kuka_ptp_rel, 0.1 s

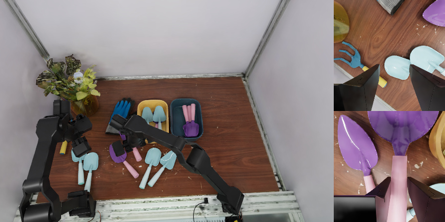R joints 58 134 123 -70 -3 33, 249 115 78, 3 15 -99, 44 -89 -12, 17. L joints 6 74 68 -66 0 64, 268 338 175, 30 4 -95, -80 -53 -27, 37. Camera -111 -21 967, 53 -3 -84, -3 -100 1

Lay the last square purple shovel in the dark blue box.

R: PTP_REL {A1 -2.19, A2 -1.83, A3 -0.71, A4 -1.25, A5 0.46, A6 -10.08}
R: GRIP(0.0)
L: GRIP(37.4)
